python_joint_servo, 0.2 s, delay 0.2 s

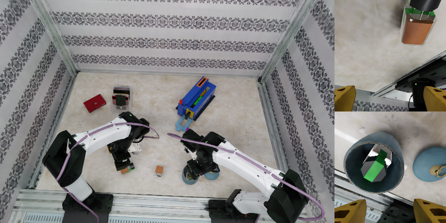R joints 48 76 56 -72 -3 18, 124 -153 115, -7 1 -100, 49 -87 -4, 45. L joints -41 97 67 -86 -10 17, 164 204 105, -22 41 -88, -86 -51 -3, 67. Camera -121 -27 954, 53 2 -85, 5 -100 1
right.servo_j([0.833, 1.319, 0.969, -1.261, -0.060, 0.320])
right.gripper.move(0.045)
left.servo_j([-0.709, 1.685, 1.169, -1.500, -0.168, 0.305])
left.gripper.move(0.067)

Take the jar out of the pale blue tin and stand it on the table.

right.servo_j([0.997, 1.367, 1.040, -1.226, 0.000, 0.003])
right.gripper.move(0.040)
left.servo_j([-0.715, 1.683, 1.182, -1.552, -0.161, 0.312])
left.gripper.move(0.066)
